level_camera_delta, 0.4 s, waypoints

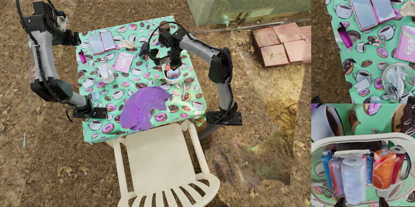R 106 887 583, 1 100 0, -18 0 98, 37. L -427 696 601, 2 89 45, 100 -2 -2, 93. Camera 997, 0 93 36, 100 0 0

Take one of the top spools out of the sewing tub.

R505500495486496500500 L500500500
